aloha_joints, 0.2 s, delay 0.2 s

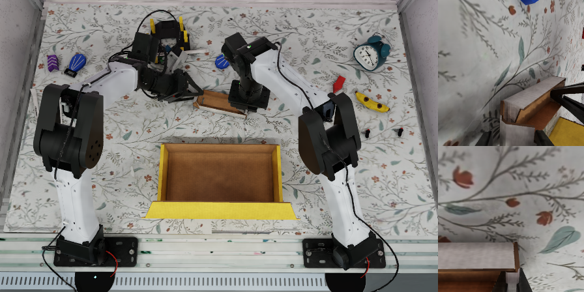R joints 30 137 115 -72 -3 43, 382 -72 16, -7 0 -100, -21 -98 2, 8. L joints -14 128 85 -27 48 -19, 424 73 32, 6 -77 -63, -11 -63 77, 34. Camera -6 11 867, 31 -1 -95, 1 -100 1
[-0.240, 2.235, 1.479, -0.466, 0.830, -0.328, 0.37, 0.528, 2.399, 2.015, -1.259, -0.047, 0.742, 0.09]

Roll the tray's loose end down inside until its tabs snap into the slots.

[-0.248, 2.237, 1.486, -0.473, 0.891, -0.328, 0.37, 0.528, 2.399, 2.015, -1.259, -0.048, 0.742, 0.01]
